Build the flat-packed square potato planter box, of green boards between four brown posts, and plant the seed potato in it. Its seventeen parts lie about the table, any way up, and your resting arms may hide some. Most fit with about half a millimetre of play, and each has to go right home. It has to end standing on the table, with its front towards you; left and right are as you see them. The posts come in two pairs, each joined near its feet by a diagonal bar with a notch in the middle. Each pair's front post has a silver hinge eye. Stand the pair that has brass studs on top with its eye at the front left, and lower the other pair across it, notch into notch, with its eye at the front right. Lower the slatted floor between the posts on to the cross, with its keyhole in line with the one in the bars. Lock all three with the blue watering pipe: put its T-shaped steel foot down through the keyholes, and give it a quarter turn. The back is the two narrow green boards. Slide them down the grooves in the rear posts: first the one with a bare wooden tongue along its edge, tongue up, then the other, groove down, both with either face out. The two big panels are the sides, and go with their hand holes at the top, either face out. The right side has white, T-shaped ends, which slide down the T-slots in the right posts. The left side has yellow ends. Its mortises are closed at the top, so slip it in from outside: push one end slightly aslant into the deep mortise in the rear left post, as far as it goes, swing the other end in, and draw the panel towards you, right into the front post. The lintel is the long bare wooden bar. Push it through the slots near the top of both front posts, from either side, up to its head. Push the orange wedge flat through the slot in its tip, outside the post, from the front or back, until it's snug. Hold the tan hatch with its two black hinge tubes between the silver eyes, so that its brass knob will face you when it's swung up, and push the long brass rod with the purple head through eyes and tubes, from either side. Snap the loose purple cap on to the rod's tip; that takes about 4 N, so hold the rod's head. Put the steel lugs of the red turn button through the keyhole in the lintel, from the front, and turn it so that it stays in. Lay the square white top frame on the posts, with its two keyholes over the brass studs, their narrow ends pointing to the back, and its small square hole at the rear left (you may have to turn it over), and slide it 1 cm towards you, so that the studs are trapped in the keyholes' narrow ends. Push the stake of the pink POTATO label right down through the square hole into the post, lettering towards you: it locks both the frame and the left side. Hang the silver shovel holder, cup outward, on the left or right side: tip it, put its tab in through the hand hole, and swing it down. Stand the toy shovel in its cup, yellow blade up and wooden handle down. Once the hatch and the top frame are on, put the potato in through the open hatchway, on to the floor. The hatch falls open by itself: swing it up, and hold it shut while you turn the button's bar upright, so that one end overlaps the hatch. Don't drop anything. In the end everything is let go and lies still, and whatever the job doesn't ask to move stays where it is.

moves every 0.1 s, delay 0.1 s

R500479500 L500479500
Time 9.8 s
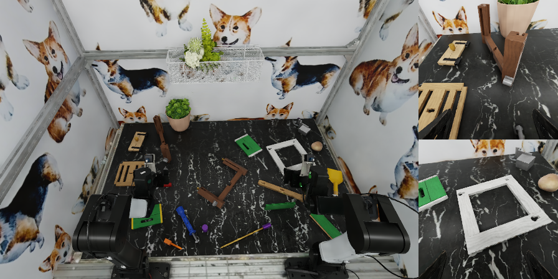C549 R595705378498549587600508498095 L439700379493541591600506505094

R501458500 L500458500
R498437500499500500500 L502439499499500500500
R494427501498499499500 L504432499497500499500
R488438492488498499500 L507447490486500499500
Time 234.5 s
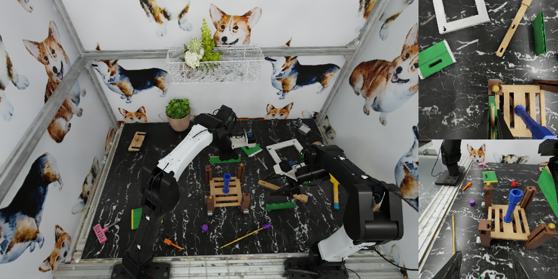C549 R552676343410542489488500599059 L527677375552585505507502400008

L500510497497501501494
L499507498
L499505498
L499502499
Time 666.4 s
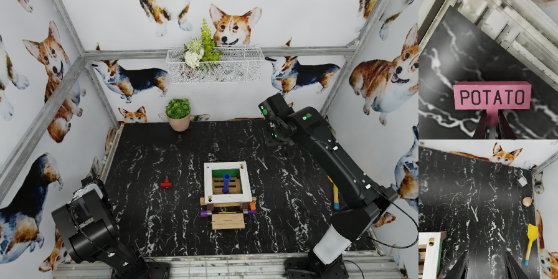C549 R561644376518578560597474505042 L395717320480596483436500577011

L503479497
L505492493
L505497494
L503497496
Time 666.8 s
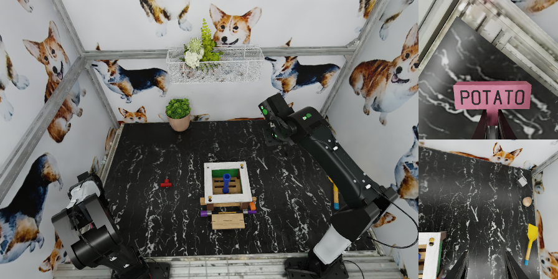C549 R561644376518578560597474505042 L395712320479596483436500577011

L502497497
L501497498
L501497499
L501498499
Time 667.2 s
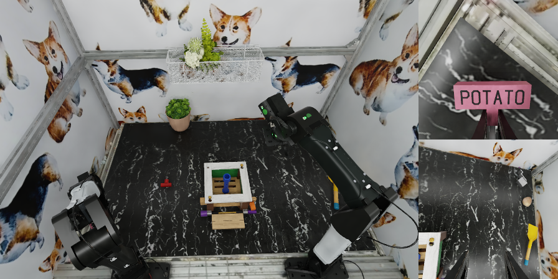C549 R561644376518578560597474505042 L396711320480596483436501577012

hold
hold
hold
hold
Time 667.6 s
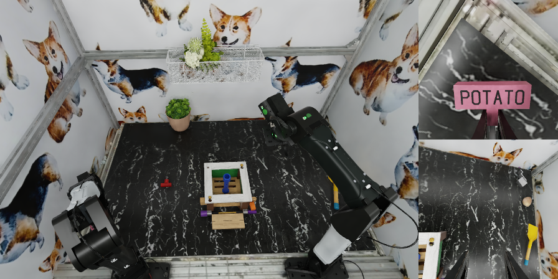C549 R561644376518578560597474505042 L396710319479596483436500577012

R485504498499494505500 L507498505502507503490
R470509497497489510500 L515495510504514506490
R468509497497488510500 L515495510505514506490
R461509496497485512495 L515494515506517508490
R457509496498483514495 L513494516506518509490
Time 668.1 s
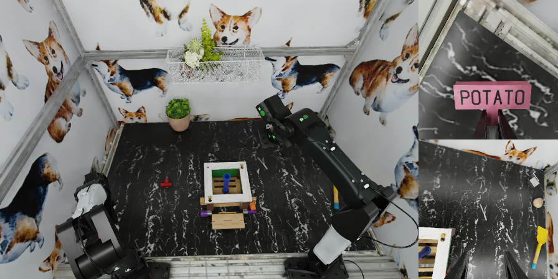C549 R555647375508581558597481513041 L400709320474596488444495583012

R463508496498485513500 L510496514505516508490
R460506495498484514500 L512494516506518509490
R456502495499483516500 L512493518507519510490
R462501495500485514500 L510494514505516509490
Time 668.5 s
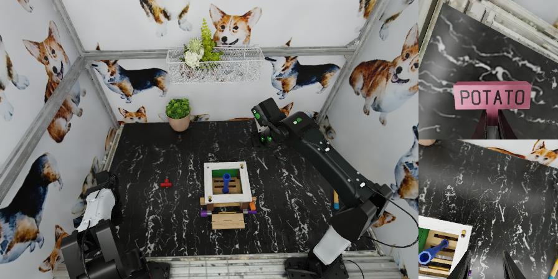C549 R545651375492583554596492527038 L405707323467594498458487590012

R458503494499483515495 L512493517506517509490
R455503494499482517495 L512492518507518510490
R461500494499484515500 L511494515506515509490
R457502493499483516500 L513492517507517509490
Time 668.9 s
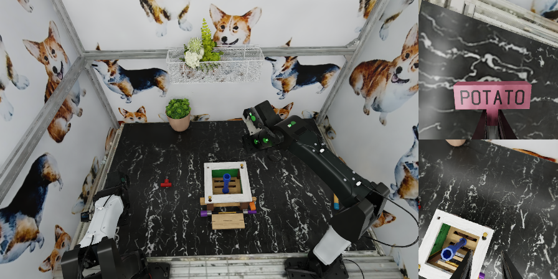C549 R534655373474583549592505540034 L411705326460591509476480595012

R453502493499482517500 L513491519507518510490
R459504494499484514500 L511493517506515509490
R456505494498482515500 L513492518507517509490
R452507495497481516500 L514491519508518510490
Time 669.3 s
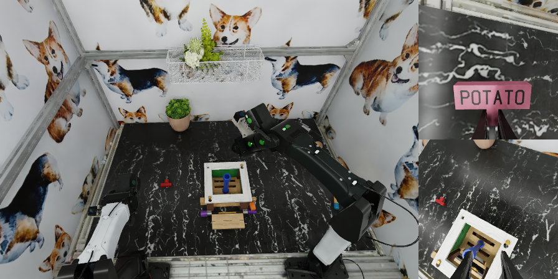C549 R524656371457580543584518552034 L416703329457588521493474596012

R459509496497484513500 L512492517507515509490
R455512494497482514500 L514490519508517510490
R452511493497481516500 L515489521508518511490
R459507494498483514500 L512491518507515509490
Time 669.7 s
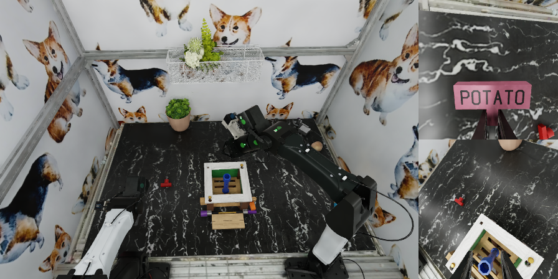C549 R513659371443575533573529562034 L421701332455583532510469594012

R456508493497482515500 L515489520509516510490
R453508492497480516500 L516488521510517510490
R460506493498483514500 L514489519508515509490
R457508491498482515500 L516487521509517509490
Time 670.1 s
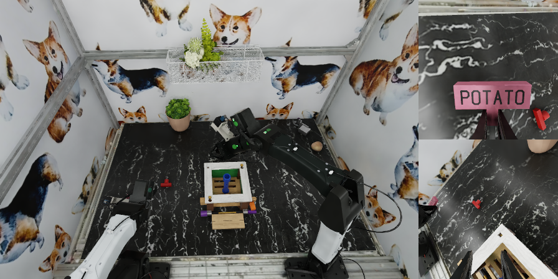C549 R502663370430568521560540570034 L426699335455578544529466589012

R455505490498480517500 L517486522510518510490
R461503491498483515500 L515488519509515509490
R473502493499487511500 L519486521510517510490
R484495495500492508500 L521485523511519511490
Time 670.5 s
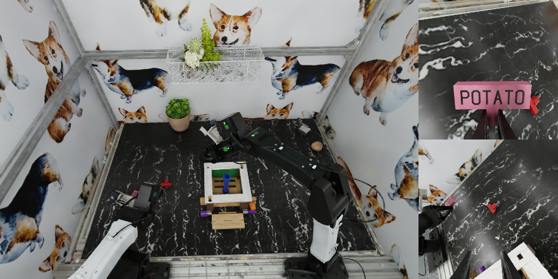C549 R492667368421561508545549575034 L431697338458572555545464582012

R490490496502494506500 L525483525512523512490
R492491497502496505500 L527481526513524511490
R494493497502496504500 L528478527514524511490
R494493497501496504500 L530478527514525512490
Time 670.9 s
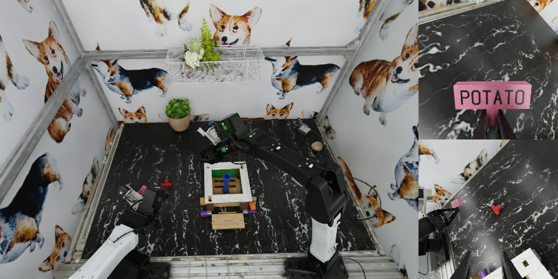C549 R490667368419558506541550576034 L437695342464564568564464568012

R495494497501497503500 L531477527514525512490
R496496498501498502500 L532476527515526512490
R497497499 L533475527515526511490
L536474527515527510490
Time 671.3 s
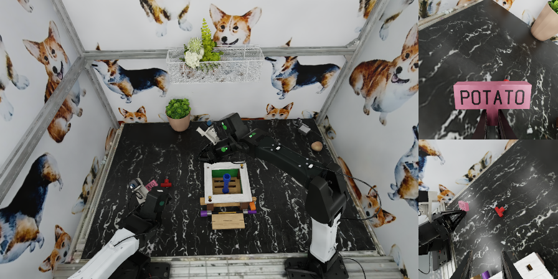C549 R489665367417556504538551578034 L444693346474556579582469549012

L538473527515528509490
L539473527516529509490
L540473526516530509490
L541474525516530509490
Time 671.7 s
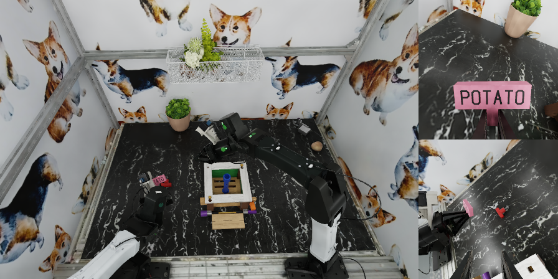C549 R489665367417555504537550578034 L451689352488547588594476526012

L541471525516530509490
L540469524517530509490
L540468523518530509490
L541466523518531508490
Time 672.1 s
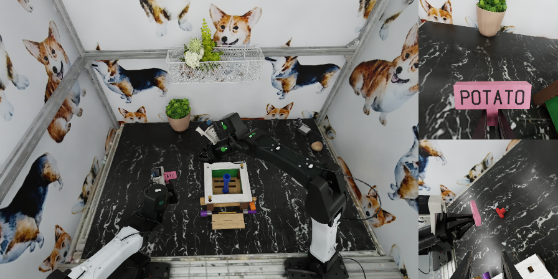C549 R489665367417555504537550578034 L460688356506543590599486500012

L533467518517524505490
L532464517517523504490
L532461518518522503490
L531461519517521503490
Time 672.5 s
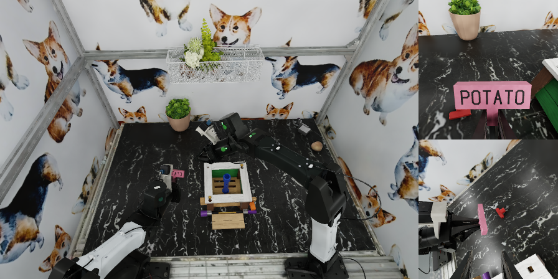C549 R489665367417555504537550578034 L466688359521540589598494480012

L526463516516516501490
L524463514516515500490
L521465513516514500490
L521466514515513500490
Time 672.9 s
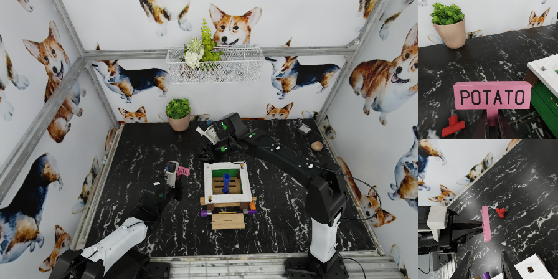C549 R489665367417555504537550578034 L470686361530538587595499467012

L521466513515513500490
L521465513515513500490
L520465513515513500490
L517467512514511499490
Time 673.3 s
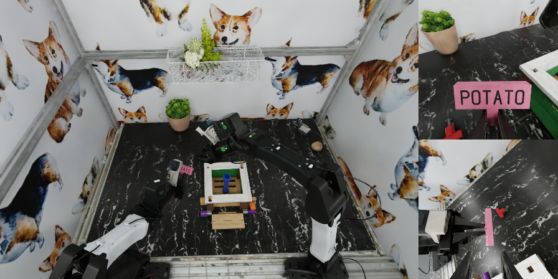C549 R489665367417555504537550578034 L473685363536537585591503460012

L515468511513509498490
L513470509513507497490
L512471509512506497490
L511471509512505497490
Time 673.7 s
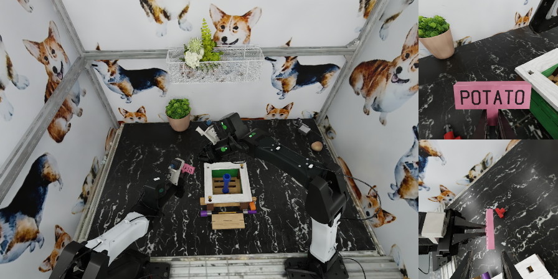C549 R489665367417555504537550578034 L474684363540536584590505456012

L510472509511505497490
L509473508511504497490
L506478506509503497490
L504485504507501498490
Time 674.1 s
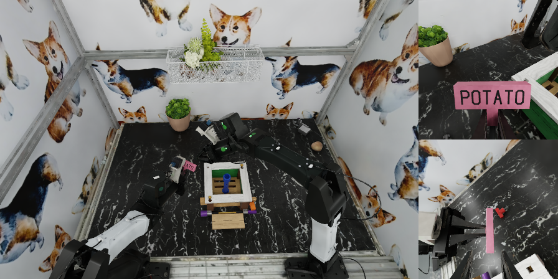C549 R489665367417555504537550578034 L476680365543531585588506453012

L502491503504500498490
L500495502
L500498501
hold
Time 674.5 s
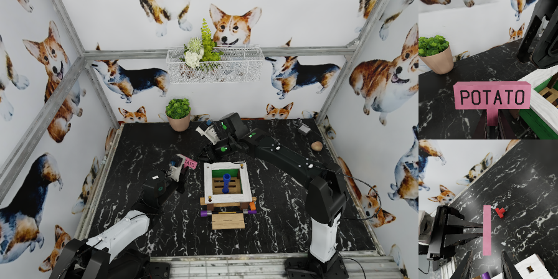C549 R489665367417555504537550578034 L477677366544526586588507452012

hold
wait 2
R491506501
R483511501
R480513501501500500500
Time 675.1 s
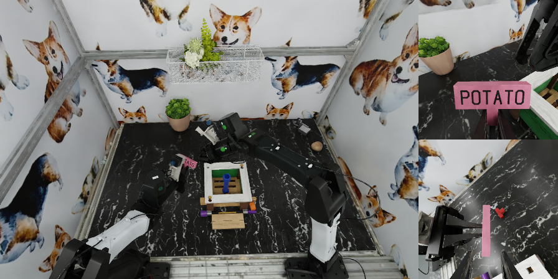C549 R488666367417556504537550578034 L477677366545526586588507452012

R480511501
R484506503
R486501505502501502500
R490498505502501502500
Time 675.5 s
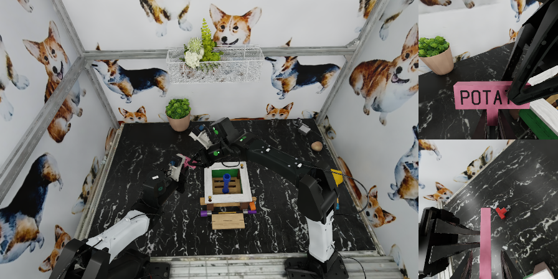C549 R482671366418557503538550578034 L477677366545526586588507452012

R491498504
R491500503
R490501503
R489502503
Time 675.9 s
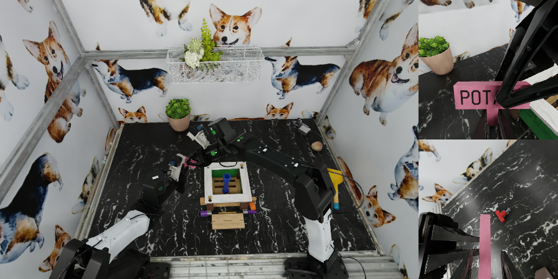C549 R480672367418557503538550578034 L477677366545526586588507452012

R489502502
R492500502
R495498502
R497496503
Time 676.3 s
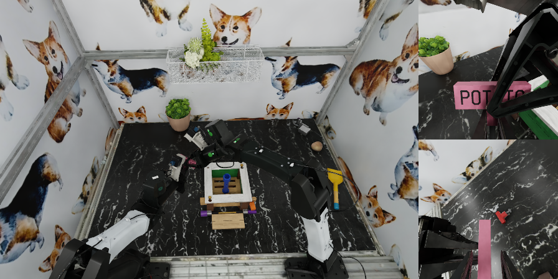C549 R478674367418557503538550578034 L477677366545526586588506452012

R497496503
R497496502
R497497502
R498498502
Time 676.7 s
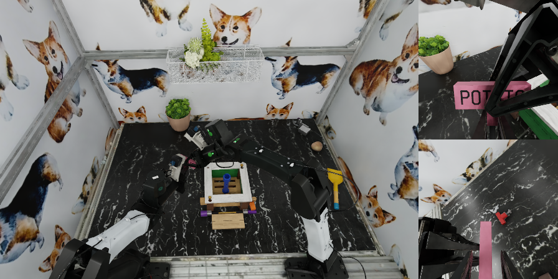C549 R478673367418557504538549578034 L477677366544526586588506452012

R498498501
hold
hold
R500500500500500500467
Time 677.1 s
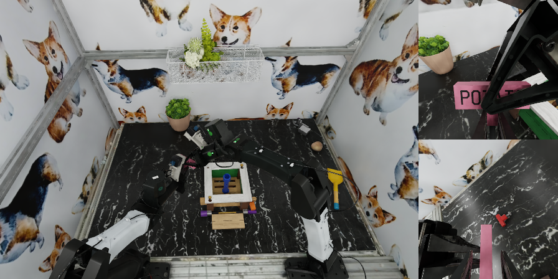C549 R477673368417556504538549578034 L477677366544526586588506452012

R500500499500500500467
R500500500500500500487
R500501500500500500490
R501501500500500500490
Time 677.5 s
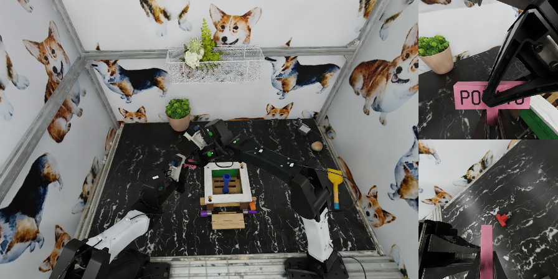C549 R477673368417556504537550578012 L477677366544526586588506452012

R501501500500500500490
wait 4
L500500500500500500514
L500500500500501500514
L498498495500501500512
L495498490
L492497485
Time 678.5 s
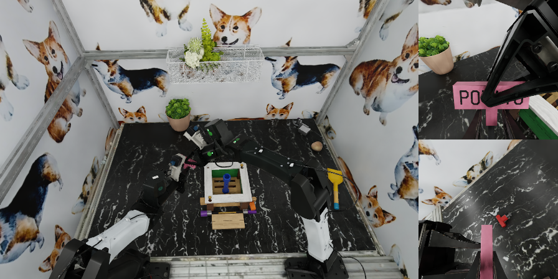C549 R477673368417556505537549579012 L477677366544526586588507453024

L491499483
L491504483
L492513484496500502500
L492517485494500503500
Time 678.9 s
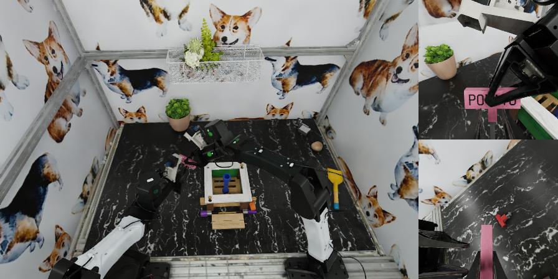C549 R477673368417556505537549578012 L475671362545521587588507453024

L493517486494500503500
L493515487495500502500
L492515487495500502500
L493517489495500502500
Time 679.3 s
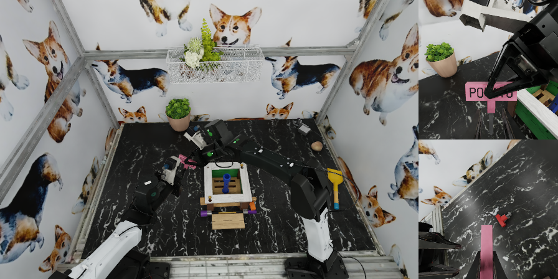C549 R477673368417556505537549578012 L474670359545522587588507453024

L495516492496501502500
L497517494496501502500
L497517495496501502500
L497516495496501502500
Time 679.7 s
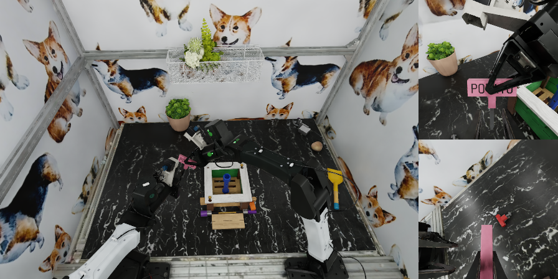C549 R477673368417556504537549578012 L473670358544523587588507453024

L497516495496501502500
L498513496497500502500
L500507497
hold
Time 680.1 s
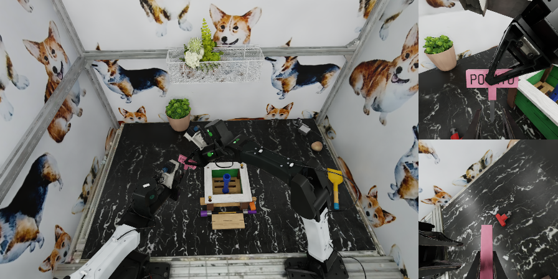C549 R477673368417556504538550578012 L472674357544526586588506453024

R499498500
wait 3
R499498500
R508493502506495498490
R516487504512489496490
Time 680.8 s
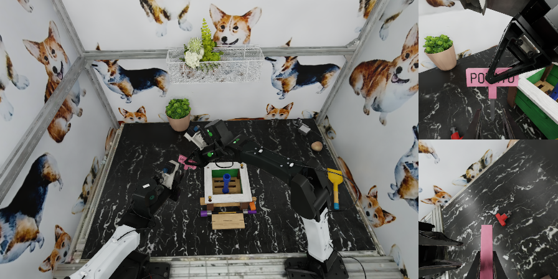C549 R477674368418556504538549578012 L472675357544526586588507453024

R522481504517484494490
R526477506520482494490
R527481503520480492490
R527487498519479491490
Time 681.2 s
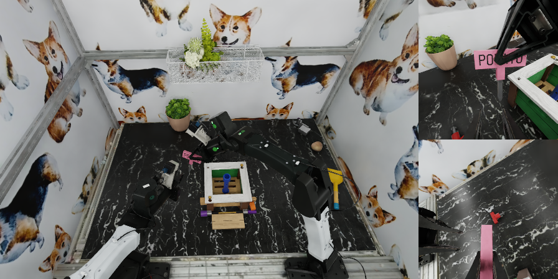C549 R483667370420559503529534589012 L472675357544526586588507453024

R526490496518478490490
R527495496517478489490
R526500497516479489490
R526504497516479488490
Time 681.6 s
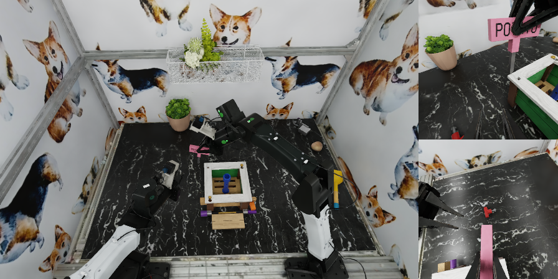C549 R490659372423564502512512599012 L472675357544526586588507453024

R519508496510484491490
R513517496505490493490
R508524497501494495490
R506524498499497496490
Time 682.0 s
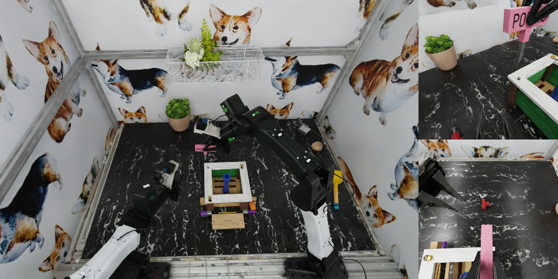C549 R495659372427568499498500600012 L472675357544526586588507453024

R504517500
R502510503
R501507503
R501505503
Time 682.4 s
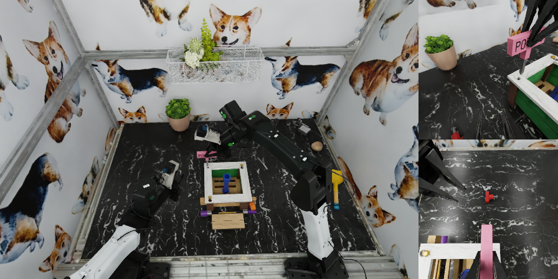C549 R496666371430571495496502600012 L472675357544526586588507453024

R501503502
R502500502
R502495501503500502490
R502491501503500502490
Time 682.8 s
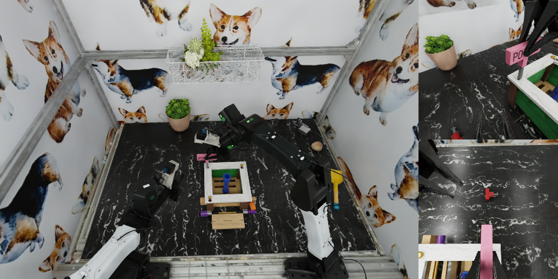C549 R496670371430571495496503600012 L472675357544526586588507453024

R502491500
R502491500
R502491500
R502492500
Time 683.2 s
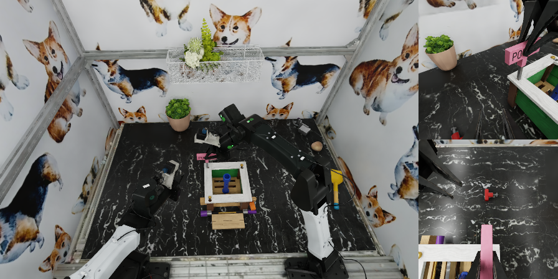C549 R496670371430571495496502600012 L472674357544526586588507453024

R502493500
R501496499
R501500500
R500503500
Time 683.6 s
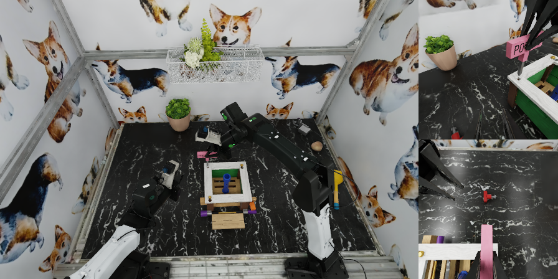C549 R496667371429570497496500600012 L472674357544526586588507453024

R500503500
R500503500
R500503500
R500503500
R500503500
R500503500
R500503500
R500503500
R500506500
R500509500
R500508500
R499503501
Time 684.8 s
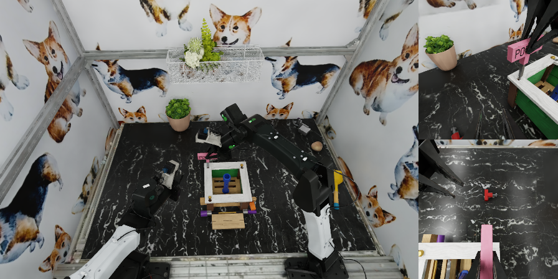C549 R497669371430571496496502600012 L472674357544526586588507453024

R499498502
R499498502
R499498501
R499497501
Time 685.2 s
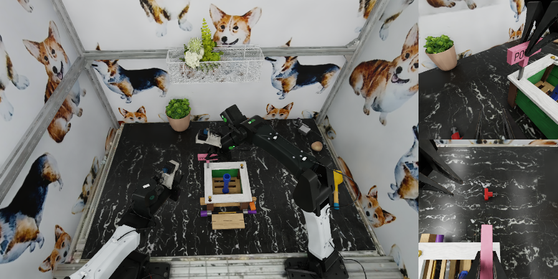C549 R497670371429571496496501600012 L472674357544526586588507453024

R499497501
R499498500
R500498500
R500498500
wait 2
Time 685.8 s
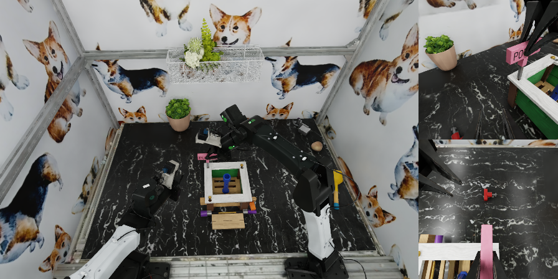C549 R497670372429570497496501600012 L472674357544526586588507453024

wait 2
R500501500
R500503500500499501490
R500506500
R500507500
R499505500
hold
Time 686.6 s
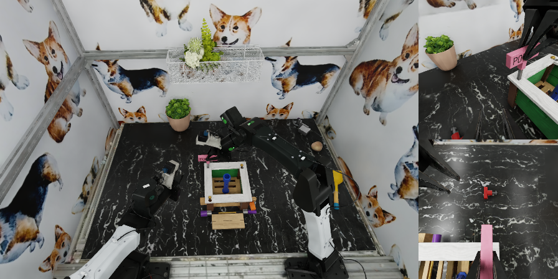C549 R497673372429571496496501600012 L472674357544526586588507453024

R499498499
R499497499
R500496498
R500496498
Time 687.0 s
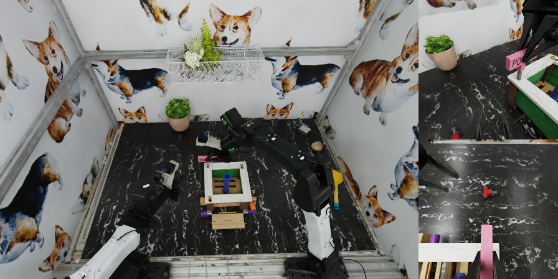C549 R497674372429571496496501600012 L472674357544526586588507453024

R500496498
R499496499
R499498499
hold
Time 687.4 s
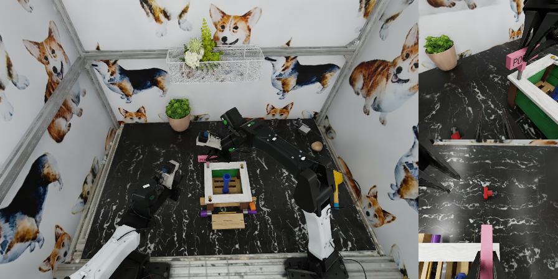C549 R497673372429570496495500600012 L472674357544526586588507453024

hold
R500506500
R500512500
R500515500
R499516500
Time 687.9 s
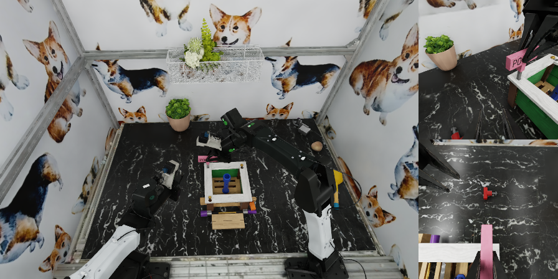C549 R497674372428570496495500600012 L472674357544526586588507453024

R499514499
R499513499
R499512499
R499511499
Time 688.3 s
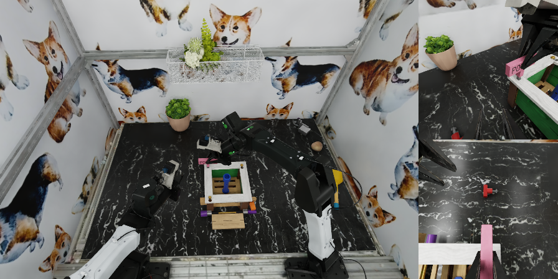C549 R497678372428569496495500600012 L472674357544526586588507453024

R499511499
R499508499
R499505499
R500503499
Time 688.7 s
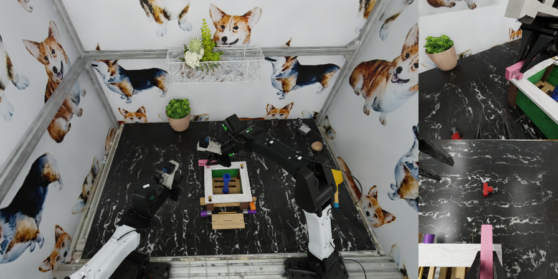C549 R497681372428569496495500600012 L472674357544526586588507453024

R500503499
R500503499
R499503499
R500503499
R500503500
R501503500
R501503500
R501503501
R501503500
R501502500
R500503500500501499514
R501502500500501499511
R501502501500501499509
